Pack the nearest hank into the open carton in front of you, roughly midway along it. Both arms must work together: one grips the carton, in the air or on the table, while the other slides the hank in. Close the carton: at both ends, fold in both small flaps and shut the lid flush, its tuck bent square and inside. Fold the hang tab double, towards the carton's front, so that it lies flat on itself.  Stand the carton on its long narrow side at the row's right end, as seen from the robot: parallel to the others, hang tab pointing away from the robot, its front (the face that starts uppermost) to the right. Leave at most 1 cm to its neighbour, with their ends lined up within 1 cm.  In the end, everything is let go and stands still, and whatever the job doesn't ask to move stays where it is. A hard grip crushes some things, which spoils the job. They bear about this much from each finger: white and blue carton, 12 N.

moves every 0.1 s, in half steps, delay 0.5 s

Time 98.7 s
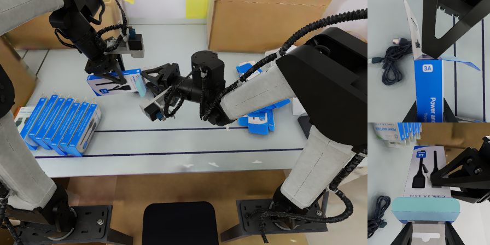C557 R476599353410516542484401504038 L462601353542591498504496400022

R500508500
R499504498
hold
hold
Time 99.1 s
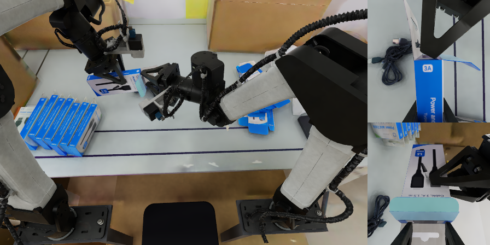C557 R476600353411515543485401504038 L462601353542591498504496400022

hold
hold
R513500490
R526498482
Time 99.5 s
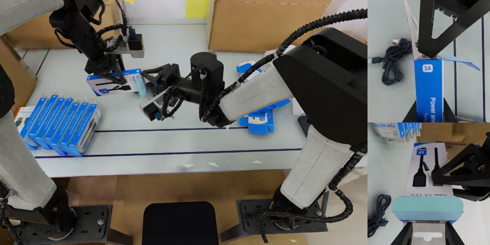C557 R476600353411516544485401505038 L462601353542591498504496400022

R539492462500508500500
R544470452507516502500
R529448444515526506500
R510444441521534507500
R485456456519544505494
R475464471517552505494
